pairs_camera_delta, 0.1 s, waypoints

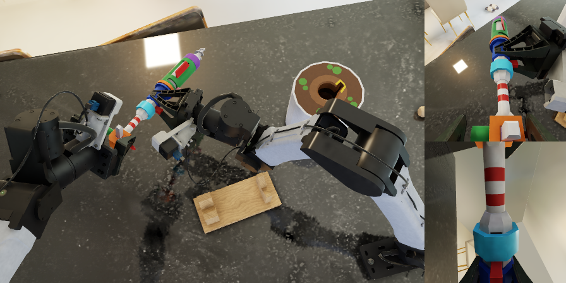R -117 -87 759, -92 -39 7, 15 -53 -84, 30. L -182 -18 692, 40 -41 82, 85 51 -15, 65. Camera 844, -8 -38 -92

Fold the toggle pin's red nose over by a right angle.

R: position x=+1 y=-5 z=-3 rotation rx=-0.1 ry=-0.5 rz=+1.9 grip=-30 | L: position x=+0 y=+4 z=+6 rotation rx=-1.1 ry=-0.6 rz=+0.2 grip=+1
